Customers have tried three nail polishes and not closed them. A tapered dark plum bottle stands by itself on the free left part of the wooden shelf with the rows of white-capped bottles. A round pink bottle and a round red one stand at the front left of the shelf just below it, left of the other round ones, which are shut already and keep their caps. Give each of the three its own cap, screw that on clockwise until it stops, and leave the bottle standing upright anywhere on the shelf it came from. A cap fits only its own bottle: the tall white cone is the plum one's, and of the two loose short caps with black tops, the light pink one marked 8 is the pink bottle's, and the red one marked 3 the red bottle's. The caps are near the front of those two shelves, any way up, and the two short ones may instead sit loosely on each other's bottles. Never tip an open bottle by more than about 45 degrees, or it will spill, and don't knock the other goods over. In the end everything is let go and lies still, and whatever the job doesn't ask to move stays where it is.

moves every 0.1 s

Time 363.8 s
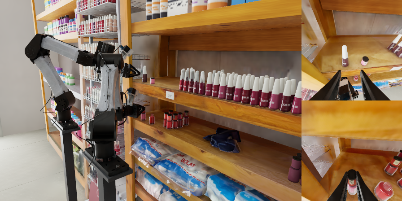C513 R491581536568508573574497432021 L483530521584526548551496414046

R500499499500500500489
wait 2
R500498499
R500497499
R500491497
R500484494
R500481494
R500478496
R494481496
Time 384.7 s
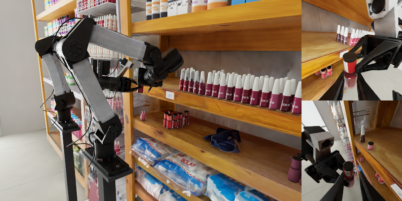C513 R492536484467528590594516530035 L489540482597507478480479404027

R502473485505496499500 L500508499
R495477488504495500500 L499512499502499503490
R487488496500494504500 L497526495506498504490
R486494501496495506500 L496541492510496505490
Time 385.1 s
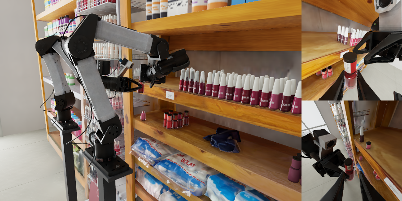C513 R493534480465530589593517531035 L490541482598508479481481404027

R490494502497497505500 L495539493510497505490
R491497504494497504500 L490544496512496505490
R491500505492498505500 L487541499514494503490
R490503506489498506500 L485547497517493503490
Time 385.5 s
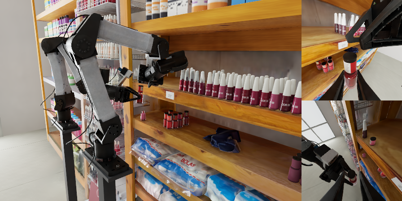C513 R490536481461536585592524532035 L488553478597514483484490402027

R493500505492499505500 L487539498514495503490
R494501504490500506500 L485535503515494502490
R493502505488500506500 L481532505516493500490
R492504505487500506500 L478538505517493502490
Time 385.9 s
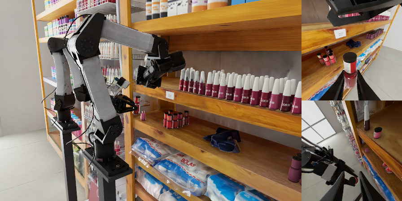C513 R488540482458545579590533529035 L484564476597519488487504401027

R490507504484500506500 L472542506520494503490
R490509503482501506500 L470538511521493502490
R492505503485501505500 L476526512517493500490
R492507502483502504500 L480518512514494500490
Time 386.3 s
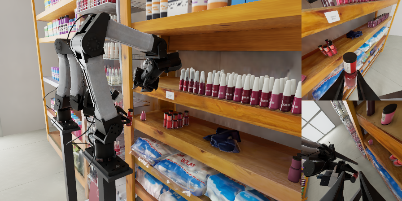C513 R485546482455557569588543522035 L477576476597524495489522403027

R491509501481502504500 L484510513512494499490
R488511500478502503500 L486509512509495500490
R489513498476503503500 L488511510507497501490
R490512496475504501500 L490509510505497502490
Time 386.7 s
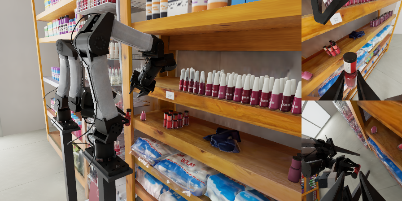C513 R481552481453571553587549511035 L475576477598521499493527404027

R491512495474504499500 L491509508505498502490
R492511494474504497500 L491510507505499503490
R493510492474505495500 L491510507504499503490
R495509491475506494500 L493510506504499503490
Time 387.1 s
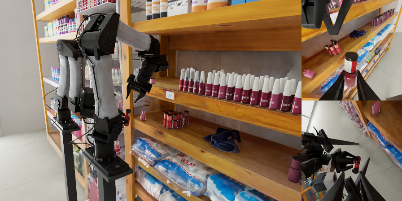C513 R478557478457584531588547497035 L474577478598522501494529405027

R496507491478506493500 L495507503502499502490
R498503493483505494500 L498503501
R499501494485505493500
R499500495486504493500
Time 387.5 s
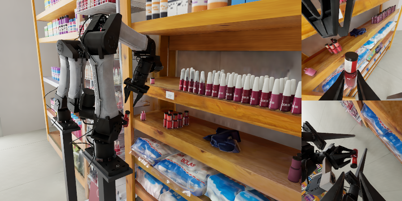C513 R477560475464592515591538486035 L473578479597523502494531405027

R498500496486504492500
R499498497490503494500
R500498497491504494500
R500497497490504493500
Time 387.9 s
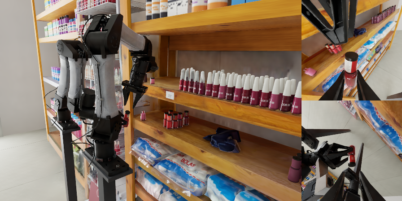C513 R477562473471596503594529480035 L473578479597523502494531405027

R499496499492503494500
R498495500495502496500
R499494500498502498500
R499493502
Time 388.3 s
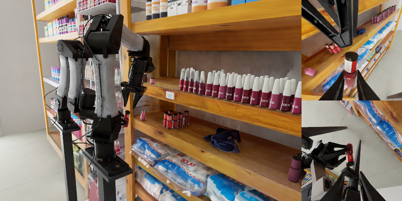C513 R477563472476597497595522477035 L473578479597523502494531405027

R498493503
R497493504
R497494503
R497497502
